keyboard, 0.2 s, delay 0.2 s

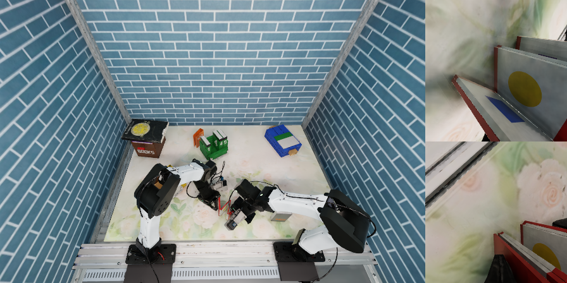R 101 852 271, -48 87 -7, -67 -31 67, 0. L 22 855 310, 44 77 -47, 58 -64 -51, 0. Camera 895, 1 76 65, 100 -1 0

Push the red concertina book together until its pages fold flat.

R> a2 w1 L> d3 s2
